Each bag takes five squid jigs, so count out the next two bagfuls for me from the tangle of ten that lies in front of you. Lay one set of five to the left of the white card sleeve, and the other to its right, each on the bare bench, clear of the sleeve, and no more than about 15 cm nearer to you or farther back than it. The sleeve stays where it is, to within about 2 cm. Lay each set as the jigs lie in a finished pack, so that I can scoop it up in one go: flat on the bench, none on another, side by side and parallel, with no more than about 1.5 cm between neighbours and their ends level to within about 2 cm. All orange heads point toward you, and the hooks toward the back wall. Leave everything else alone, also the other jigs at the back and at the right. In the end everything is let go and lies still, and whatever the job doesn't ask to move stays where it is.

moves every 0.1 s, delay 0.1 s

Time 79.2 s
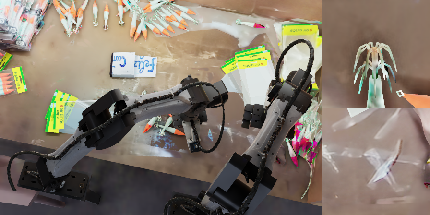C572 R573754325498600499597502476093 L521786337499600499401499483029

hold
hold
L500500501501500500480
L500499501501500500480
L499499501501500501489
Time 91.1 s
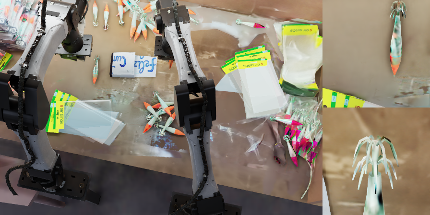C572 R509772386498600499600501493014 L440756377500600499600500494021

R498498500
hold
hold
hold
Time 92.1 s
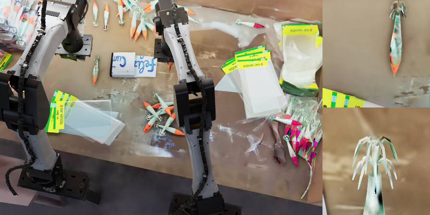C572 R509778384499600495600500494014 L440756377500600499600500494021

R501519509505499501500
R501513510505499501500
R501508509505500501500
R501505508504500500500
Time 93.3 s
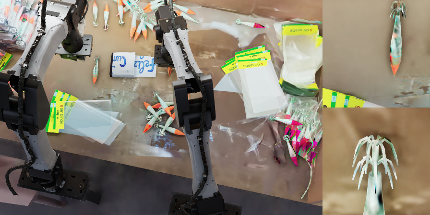C572 R508785386499600499600501496014 L440756377500600499600500494021

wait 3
R500499500
R500498500
R500498500500500500514
R500497500500500500506 L500500500
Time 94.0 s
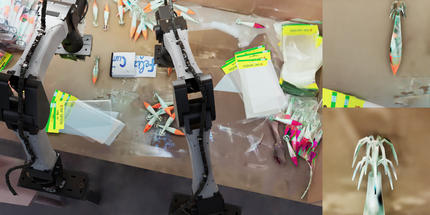C572 R509785386500600499600500496018 L440756377500600499600500494021

R499490501 L508500495501510500524
R498483501 L517500491502520500524
R498465500 L533500482504539499513
R499449500 L546496477507554497500
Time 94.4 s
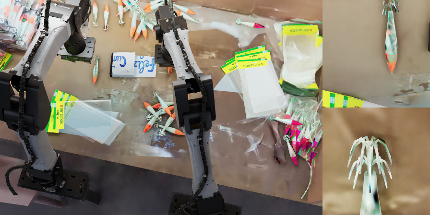C572 R509783386500600499600500496020 L444758374500600498598500479044

R515437495502500502500 L553492474509564495500
R533435487501500501500 L555491475509569493500
R553442479 L555494476508571492500
R568444480 L556496475506572491500
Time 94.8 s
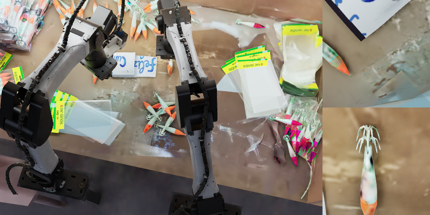C572 R515768386499600502600501496020 L462757365505600502564499423044

R561454483 L557497473505573490500
R546466483 L558496472503573488500
R522478487499496501500 L558496471501573488500
R504484490500495501500 L559496472499572488500
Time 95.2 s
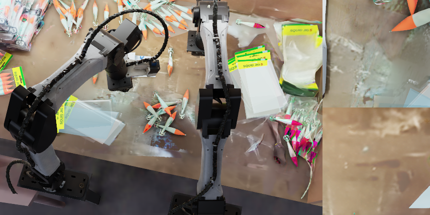C572 R534759383500600502600501492020 L479757355514599498497499400044

R498485492501496501500 L550498476497562491500
R497484494 L538499476496551493500
R497481497503499501500 L520499482496533495500
R497481498503499501500 L508498488496519497500
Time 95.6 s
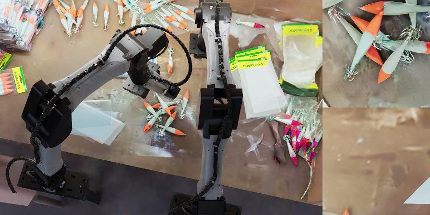C572 R534759382500600500600500495020 L493757350517598489445501416044

R498483498 L503498492496510498500
R498487499 L503499495497505498500
R499493500 L502500495497503499500
L502500495497502499500
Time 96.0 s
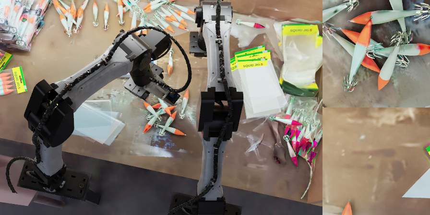C572 R534755382500600503600501496020 L493756349518598488439501421044

L502500496497501499500
L502500498
L502499499
hold
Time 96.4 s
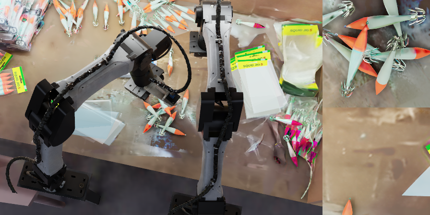C572 R534755381499600502600501496020 L493756348518597485438499421044

R500502501
R500502501
R500502501
hold
R500502501
R500502501
R500502501
R500502500
R500503500
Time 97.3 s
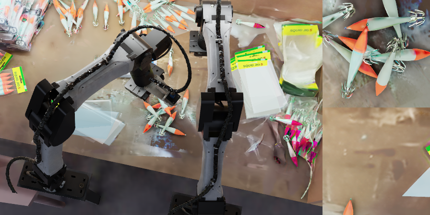C572 R534754382499600503600501496020 L494756348518597485438499421044

R500503500
R500503500
R500503500
R500503500
R501503500
R500503500
R500503500 L493510506497506496500
R500502500 L486520512493512492500
R500502500 L480546515490520489500
R500502500 L477568514487525488500
R500502500 L490569500491522490500
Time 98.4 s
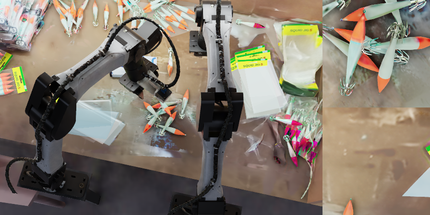C572 R534754382499600503600501496020 L487766353522594474430496429044

R500502500 L504557491496516491500
L512534489501510492500
L515520492502506493500
L511515495501503495500
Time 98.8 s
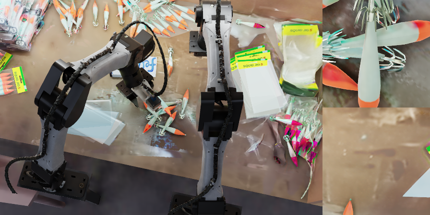C572 R534755382499600503600501496020 L487781352523592468422498438044

L505514494499502497500
L501514493499502499500
L500514492499502500500
L499511491
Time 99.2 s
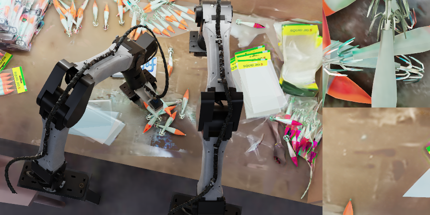C572 R534755382499600503600501496020 L489783352525592469421501438044

L499509492
L498507493
L497507493
L497506493
